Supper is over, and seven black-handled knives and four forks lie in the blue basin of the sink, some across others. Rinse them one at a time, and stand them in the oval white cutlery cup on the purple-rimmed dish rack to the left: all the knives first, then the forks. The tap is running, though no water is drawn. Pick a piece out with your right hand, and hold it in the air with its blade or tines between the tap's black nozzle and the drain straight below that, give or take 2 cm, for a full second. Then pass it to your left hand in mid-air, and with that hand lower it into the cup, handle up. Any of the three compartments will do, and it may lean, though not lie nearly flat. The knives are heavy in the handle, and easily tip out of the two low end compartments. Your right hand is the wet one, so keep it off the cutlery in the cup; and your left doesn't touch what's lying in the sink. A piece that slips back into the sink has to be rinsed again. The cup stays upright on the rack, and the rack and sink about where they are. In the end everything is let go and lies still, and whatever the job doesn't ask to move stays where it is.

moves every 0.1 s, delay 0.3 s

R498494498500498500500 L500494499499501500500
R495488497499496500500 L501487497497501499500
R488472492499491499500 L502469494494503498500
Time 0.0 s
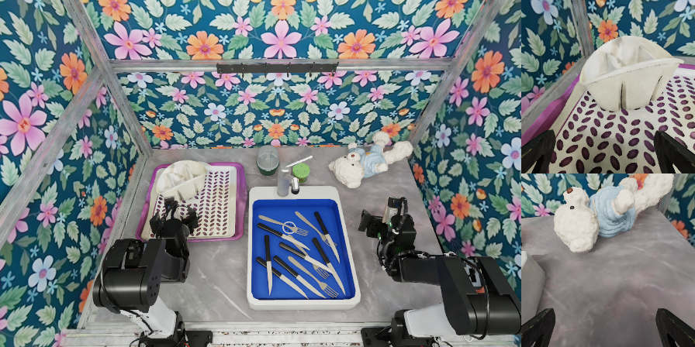C551 R596704368509540591599505488094 L424700370467525591594508532094

R481459488498486498500 L501453492492505497500
R472455484496480497460 L501450492485508495460
R466460479493475496460 L501462490475511494460
R462480473488472495475 L503487489466513493475
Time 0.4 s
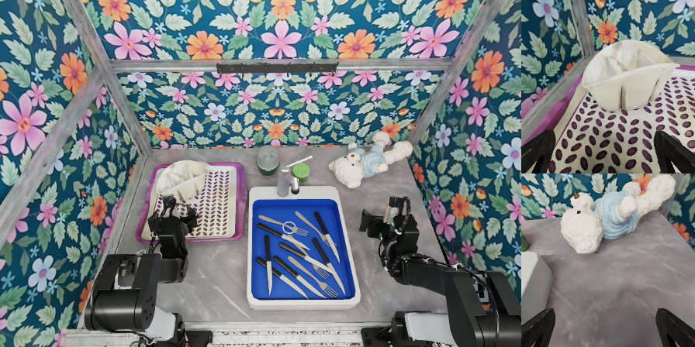C551 R594698366505539592599506492094 L424693368468526591595508531094

R460494469485471495495 L504505487462515492495
R469504475487478496500 L507520485468513493500
R468503475489477496500 L508519487470513493500
R464498474491475496500 L508513489471514493500
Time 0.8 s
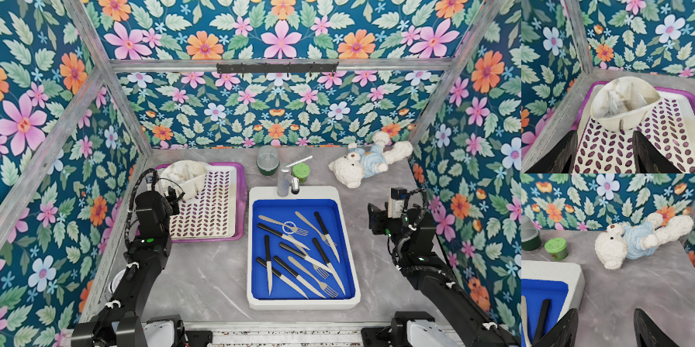C551 R585681362487537592599502513051 L421670370476535590597506524051

R458492471493472496500 L504501494474514493500
R456488470495470496500 L503494494478513493500
R468492477497478497500 L506501491483511495500
R472496478496479497500 L508506490486508496500
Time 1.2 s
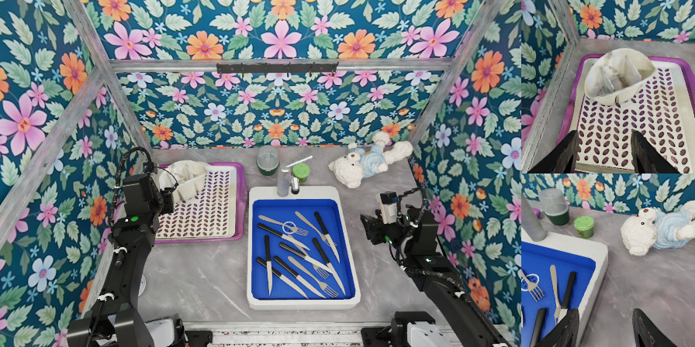C551 R577682354470548583594501533050 L421672369488560579599504512050

R474496479496481498500 L507507490490506497500
R473492479498480498500 L504502494493505497500
R478491484499485499500 L502497497496504498500
R482492486499487499500 L501496499498503499500
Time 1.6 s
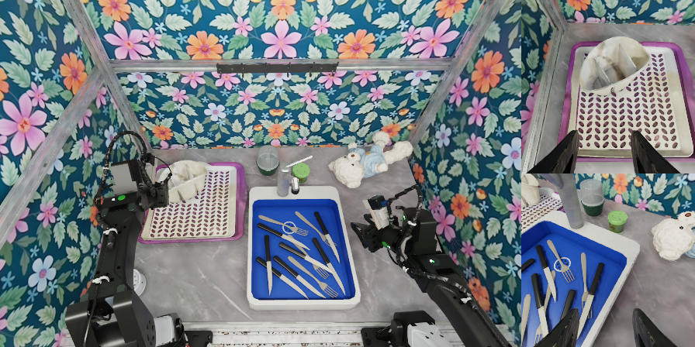C551 R568681347455552572585501553050 L421671368496572569600501504050

R484492488499488499500 L502496499
R484491489500489499500 L501497499
R485491490500489500500 L501496500
R487492491500490500500 L500496501
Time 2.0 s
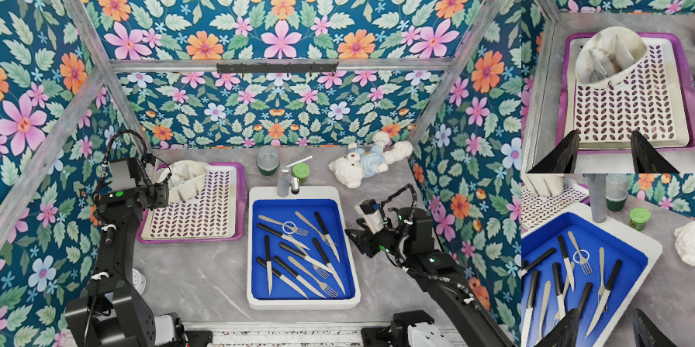C551 R562681343447555564577501563050 L421671367499575566600500502050

R489492493500492500500 L500497501
R488491493501492500500
R488491492500491500500
R490492494500493500500
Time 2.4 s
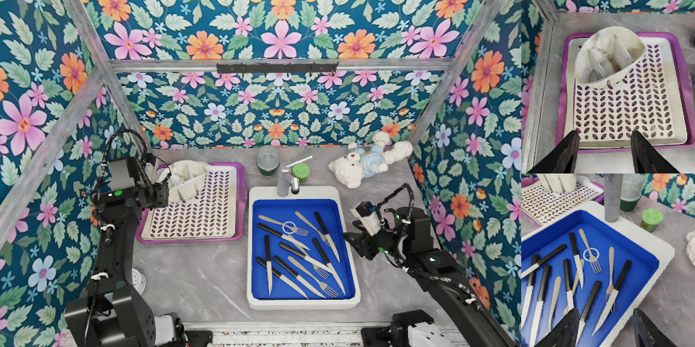C551 R559680340442556559572501569050 L422670367500575566600499500050

R492491496501494501500
R494492497501495501500
R495493497501496501500
R495493498501497501500
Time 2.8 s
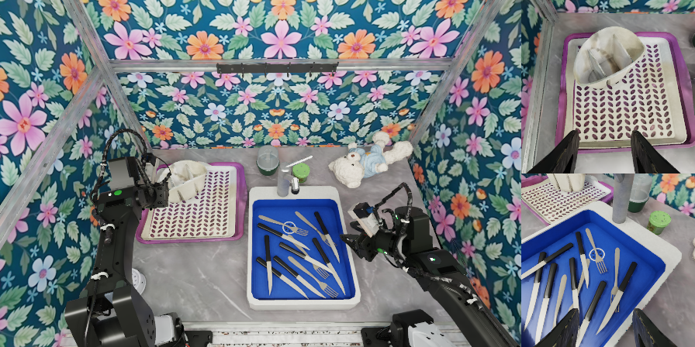C551 R557680339440556557569500572050 L422670367501575566600499500050

R496493498501497501500
R496493499
R497495499
R498497499
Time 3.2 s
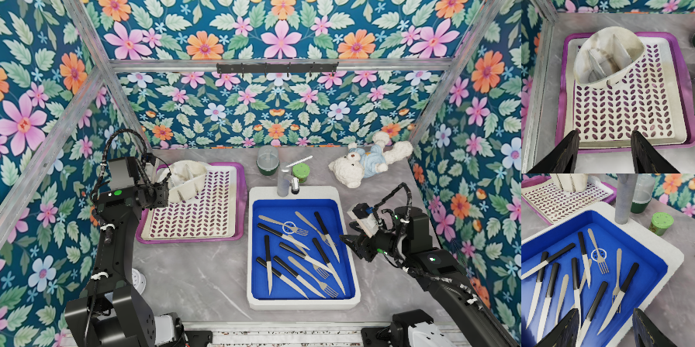C551 R557679338439556556568500573050 L422670367501575566600499500050

hold
hold
hold
hold
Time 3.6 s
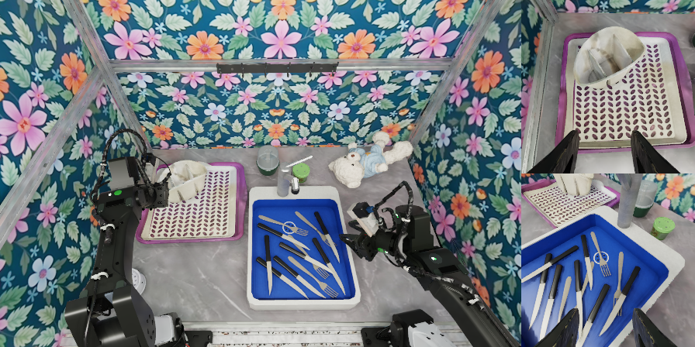C551 R556678338438555555566500575050 L422670367501575566600499500050

R497503499498500498500
R493507497497500496500
R485516493493501492500
R480524491490503488500
R478530490487506485500
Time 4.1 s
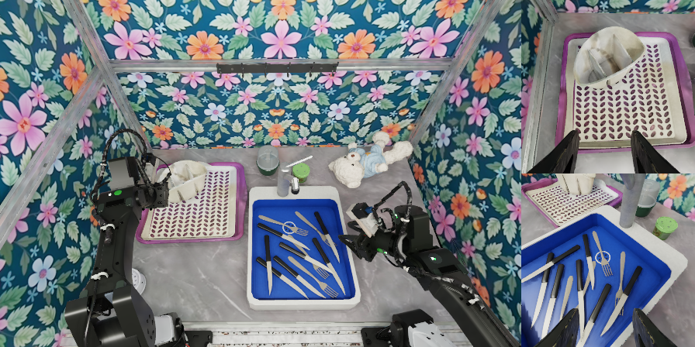C551 R554678337437556554565500576050 L422670367501575566600499500050

R480532492487508483500
R488528497489511484500
R489528497489511484481
R487525497490511484481
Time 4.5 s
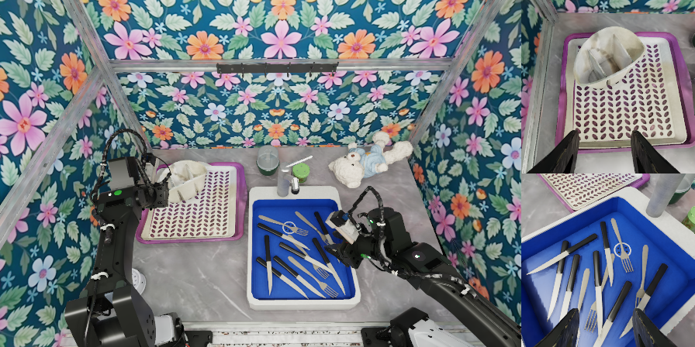C551 R544685332440568542558502581050 L422670367501575566600499500050

R486523496491509485490
R485526495491509485500
R487525494491509485500
R487524494491508486500
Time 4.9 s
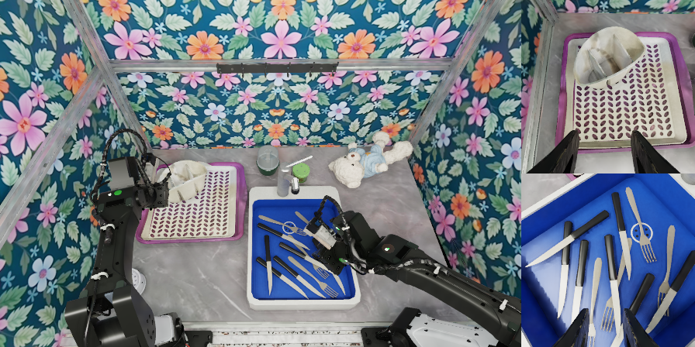C551 R536694328453582533560502580032 L422670367501575566600499500050

R494517497494508489500
R498515498495508491500
R499513498496507491500
R498513498496506491500
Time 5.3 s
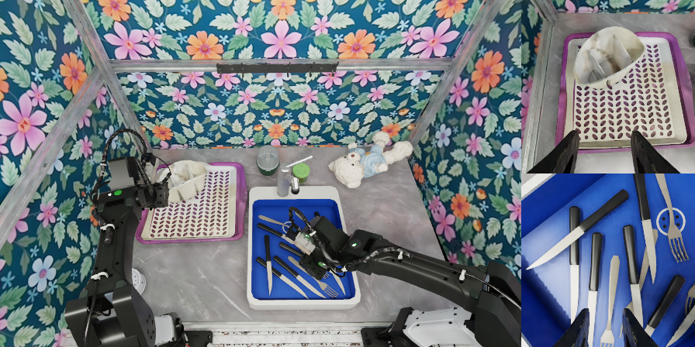C551 R527702324466591523561503579031 L422670367501575566600499500050

R499513497496505492500
R501511498497505493500
R502510499498504493500
R503508500499504494500
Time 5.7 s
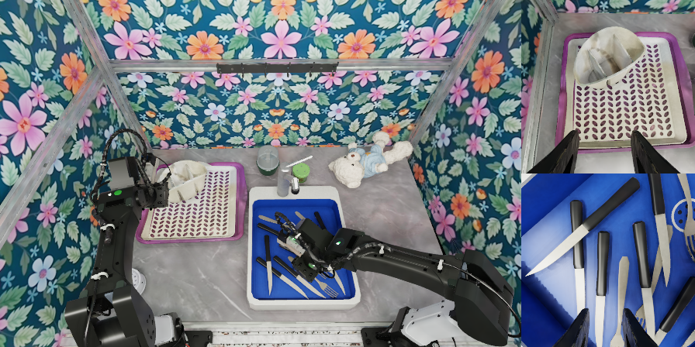C551 R524705323471594520563503578031 L422670367501575566600499500050

R503508500499504494500
R503509499498504494500
R503509499498504493500
R505508500499504494500
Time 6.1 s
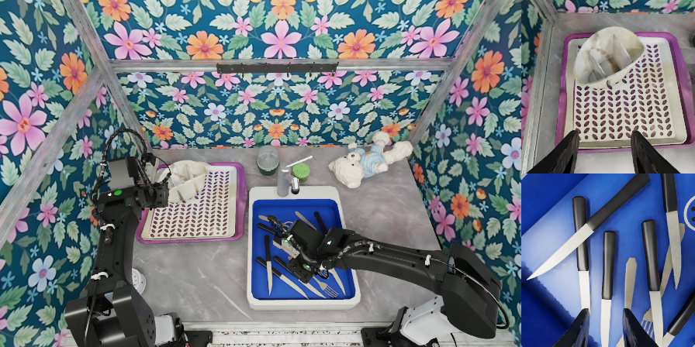C551 R522707322474595517563503578031 L422670367501575566600499500050

R507506500500503495500
R508505501500503496500
R508505501500503496500
R508505502500503496500
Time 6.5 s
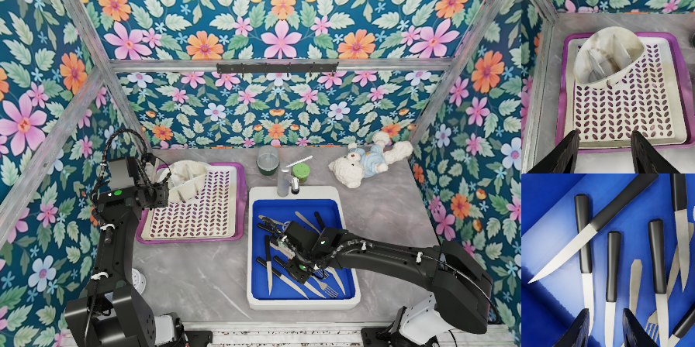C551 R521708321477596515563503577031 L422670367501575566600499500050

R507504501500503496500
R505504501500502497500
R503502501
hold
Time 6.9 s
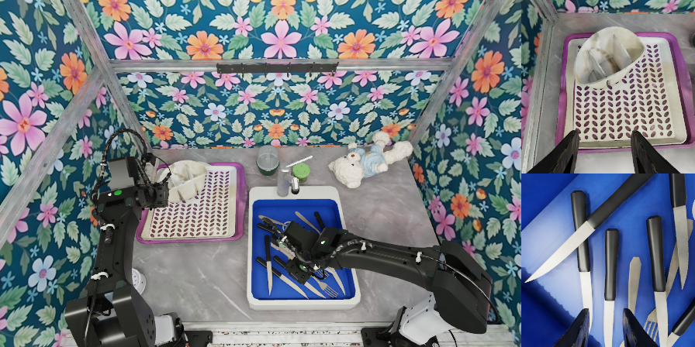C551 R522709322479597516565502576031 L422670367501575566600499500050

hold
hold
hold
R499503501
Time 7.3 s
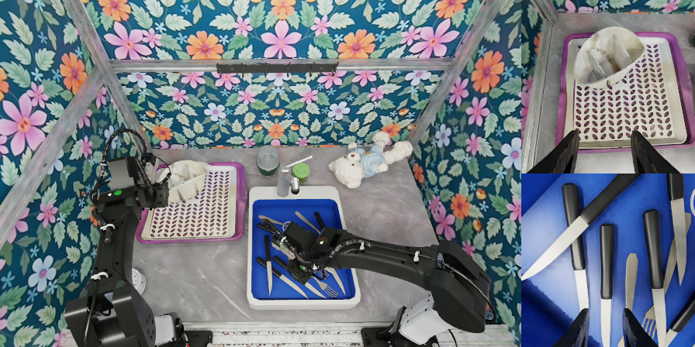C551 R523709322481597516566500576031 L422670367501575566600499500050

R499506501
R499514501500501501500
R498520502
R500518501
R501519500
R500517500
R500517500
